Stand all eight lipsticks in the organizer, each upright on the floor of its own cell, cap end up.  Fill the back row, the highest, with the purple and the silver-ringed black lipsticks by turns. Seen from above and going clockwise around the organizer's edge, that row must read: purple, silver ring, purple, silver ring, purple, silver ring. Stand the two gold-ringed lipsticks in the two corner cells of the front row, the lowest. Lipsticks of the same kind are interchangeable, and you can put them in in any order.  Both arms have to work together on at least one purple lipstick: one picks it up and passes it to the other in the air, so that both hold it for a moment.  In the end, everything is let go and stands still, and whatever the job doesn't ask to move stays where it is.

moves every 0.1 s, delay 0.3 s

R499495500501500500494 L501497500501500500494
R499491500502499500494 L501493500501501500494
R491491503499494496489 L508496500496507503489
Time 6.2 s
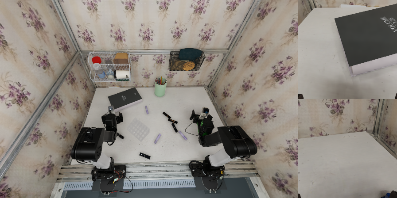C550 R598690378520516597598501480094 L431698379475538589597510523093

R483492506496490493489 L515499500492513505489
R460505513487478487489 L532504505482526508489
R441517518478468482489 L546508510474536510489
R419522515472456478489 L559501511471546511489
R407524507470449476489 L568498505469552510489
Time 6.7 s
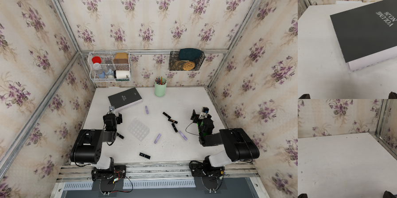C550 R595688379514518597599496487077 L434699378481544588598515513076

R402519489470444476489 L571491488469556507489
R401517473470441477489 L570487475468557504489
R407512451471439480489 L567478456470557499489
R413508435471439483489 L566470444471557495489
R425503418471440487490 L560458432474554490491
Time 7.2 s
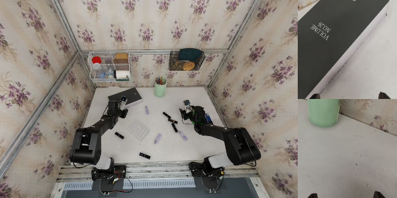C550 R561689386466546582584476548056 L457690387522567571585522453055

R435497408470441490495 L556448427476550486500
R447485401472444494500 L548438431483543484500
R455474399473447498500 L543429438489538483500
R462463406478453501500 L534434456496528485500
R465455416482458504500 L526442473501521488500
